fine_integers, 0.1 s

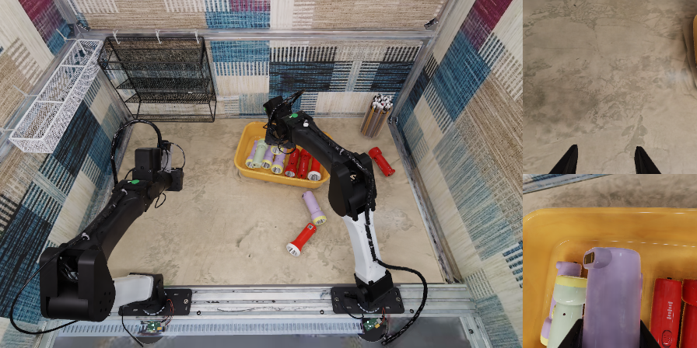R 517 -66 121, 55 5 -84, -14 -98 -15, 39. L 356 277 140, 70 -6 -71, -9 -100 0, 47. Camera -158 -4 892, 56 0 -83, -1 -100 -1
51710,-6581,12132,-29006,2629,-8543,3944,35574,27699,14050,28728,-1280,11728,4690

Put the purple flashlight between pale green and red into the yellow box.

53574,-6408,8466,-29204,3842,-8342,0,35575,27692,14072,28735,-1282,11721,4609
